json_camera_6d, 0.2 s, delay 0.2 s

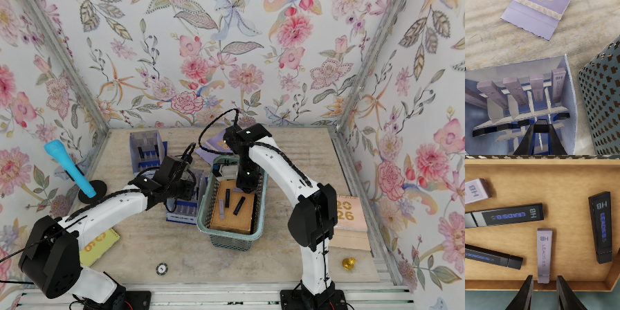R 52 109 822, 2 63 77, 17 -77 62, 24. L -158 112 884, 25 6 97, 94 23 -25, 13. Camera 884, -1 -63 -78
{"right": {"position": [0.052, 0.109, 0.822], "rotation": [-0.986, -0.117, 0.121, 0.167, -0.766, 0.621], "gripper": 0.024}, "left": {"position": [-0.158, 0.112, 0.884], "rotation": [0.241, -0.970, 0.004, 0.939, 0.233, -0.253], "gripper": 0.013}}

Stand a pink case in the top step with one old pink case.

{"right": {"position": [0.053, 0.117, 0.829], "rotation": [-0.985, -0.121, 0.121, 0.170, -0.766, 0.620], "gripper": 0.024}, "left": {"position": [-0.156, 0.129, 0.898], "rotation": [0.244, -0.970, 0.006, 0.938, 0.235, -0.255], "gripper": 0.007}}
